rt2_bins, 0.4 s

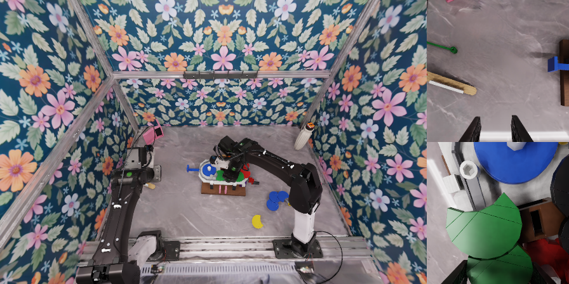R 296 -24 122, 6 15 -99, 92 -39 0, 59. L 268 314 211, 57 0 -82, 0 -100 1, 31. Camera -119 62 883, 64 -1 -77, -1 -100 0

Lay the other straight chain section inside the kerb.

0 129 128 121 128 128 128 113 128 128 128 128 128 128 169
